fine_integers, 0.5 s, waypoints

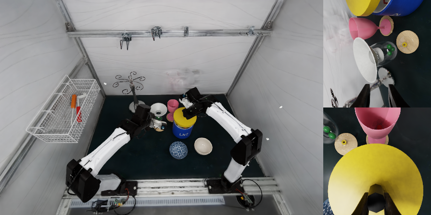R 372 -100 209, 38 22 -90, 51 -86 0, 24. L 333 115 234, 69 -32 -65, -58 29 -76, 27. Camera -131 64 888, 64 -1 -77, -2 -100 0
37241,-10046,20887,-28536,-7773,-6537,2351,33344,11505,23368,-13329,21187,-9684,2747

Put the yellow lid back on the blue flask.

36031,-10625,19087,-28025,-7601,-7575,1375,35544,11468,22368,-13420,21079,-9658,2840
